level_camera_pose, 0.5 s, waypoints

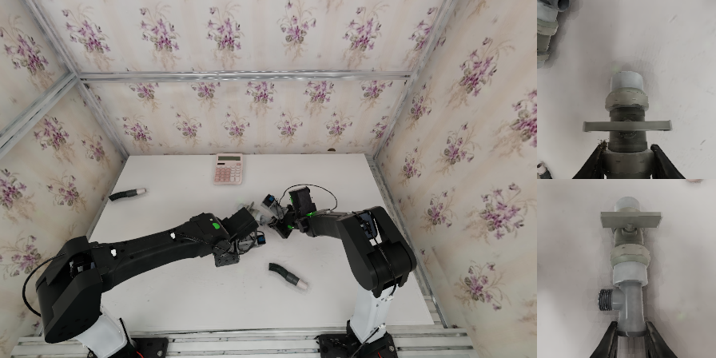R 19 765 437, -61 71 35, 52 2 86, 25. L -121 710 313, -5 94 35, 19 35 -92, 40. Camera 791, 1 77 64, 100 -1 0
R505691359439571535552502586025 L470678328495594535519535408040

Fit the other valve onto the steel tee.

R505691359439571535552502586000 L478677333512591540563524426000
